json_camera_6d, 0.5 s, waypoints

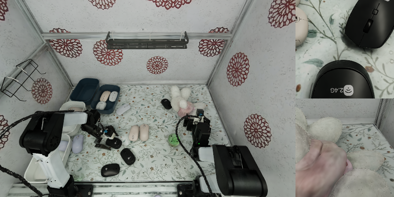R 281 107 787, 18 -58 80, 98 8 -16, 91. L -208 257 788, 72 61 34, -34 73 -59, 84. Camera 796, 0 -64 -77
{"right": {"position": [0.281, 0.107, 0.787], "rotation": [-0.024, -0.811, -0.585, 0.984, 0.084, -0.157], "gripper": 0.091}, "left": {"position": [-0.208, 0.257, 0.788], "rotation": [0.608, -0.310, -0.731, -0.342, 0.729, -0.593], "gripper": 0.084}}

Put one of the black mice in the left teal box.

{"right": {"position": [0.281, 0.107, 0.787], "rotation": [-0.023, -0.810, -0.586, 0.984, 0.085, -0.156], "gripper": 0.091}, "left": {"position": [-0.208, 0.259, 0.790], "rotation": [0.610, -0.329, -0.721, -0.330, 0.721, -0.609], "gripper": 0.084}}
